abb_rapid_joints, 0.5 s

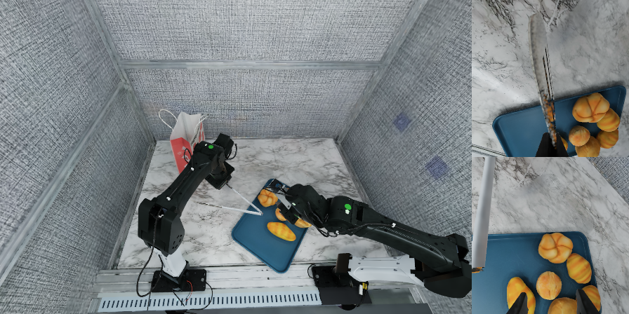R joints 62 66 66 -51 25 0, 207 -74 251, 64 31 -70, 67 -67 32, 39. L joints -26 99 95 -74 4 -73, 317 133 195, 17 -16 -97, 70 -67 23, 5. Camera -116 104 881, 64 -2 -77, -3 -100 1
T_ROB_R: MoveAbsJ [61.9,66.0,66.4,-50.7,25.1,0.3], vmax, fine, tool0;
T_ROB_R: g_MoveTo 39.4;
T_ROB_L: MoveAbsJ [-26.2,98.5,95.4,-74.2,4.3,-73.2], vmax, fine, tool0;
T_ROB_L: g_MoveTo 5.3;

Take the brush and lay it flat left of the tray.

T_ROB_R: MoveAbsJ [57.1,61.2,63.5,-49.4,21.0,-4.4], vmax, fine, tool0;
T_ROB_R: g_MoveTo 39.7;
T_ROB_L: MoveAbsJ [-14.7,95.0,88.3,-77.4,3.9,-57.7], vmax, fine, tool0;
T_ROB_L: g_MoveTo 0.0;
